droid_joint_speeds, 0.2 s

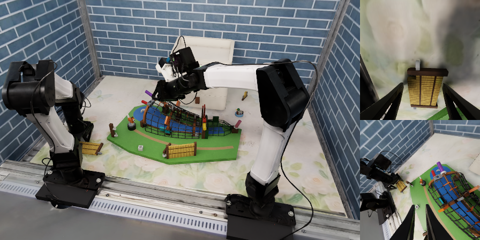R joints 51 90 69 -17 -14 15, 259 75 220, 30 75 -60, 73 -58 -36, 20. L joints 19 74 30 -45 -1 -74, 155 363 17, -1 1 -100, 100 6 0, 77. Camera -467 -153 704, 77 15 -62, 20 -98 0

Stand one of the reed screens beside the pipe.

[0.00, 0.00, 0.00, 0.00, 0.00, 0.00, 0.79, 0.00, 0.00, 0.00, 0.00, -0.01, -0.01, 0.60]
